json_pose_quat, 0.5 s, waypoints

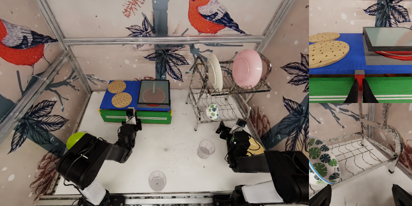R 350 -365 111, 91 -33 -24, -36 -93 -7, 90. L 412 177 152, 99 -5 -9, -5 -100 -1, 8. Camera -48 61 797, 64 0 -77, -1 -100 -1
{"right": {"position": [0.350, -0.365, 0.111], "rotation": [0.086, 0.771, -0.164, 0.610], "gripper": 0.090}, "left": {"position": [0.412, 0.177, 0.152], "rotation": [0.016, 0.737, -0.022, 0.676], "gripper": 0.008}}

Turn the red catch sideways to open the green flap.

{"right": {"rotation": [0.086, 0.770, -0.164, 0.610]}, "left": {"position": [0.413, 0.178, 0.153], "rotation": [0.066, 0.736, 0.035, 0.673], "gripper": 0.002}}
